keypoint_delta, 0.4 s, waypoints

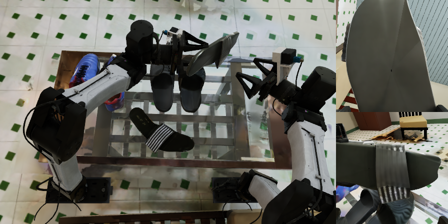R 245 608 340, -70 18 69, 71 24 66, 89. L 105 594 371, 100 7 -1, 7 -96 27, 80. Camera 850, 1 95 32, 100 -1 0

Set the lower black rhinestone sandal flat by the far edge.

R450517549496492495499492505 L500500500497539489503462511
